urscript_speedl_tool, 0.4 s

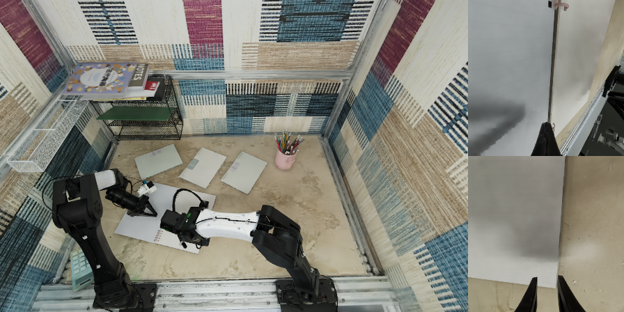R -138 839 295, -7 96 26, 97 12 -19, 23. L -334 867 393, 71 68 -16, 67 -73 -12, 0. Camera 905, 0 78 63, 100 0 0

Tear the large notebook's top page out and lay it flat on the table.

speedl(in_tool([0.000, -0.003, -0.001, 0.01, 0.00, 0.01]), a=5) # right
rq_move(195) # right
speedl(in_tool([0.000, -0.001, 0.000, 0.00, 0.00, -0.01]), a=5) # left
rq_move(255) # left
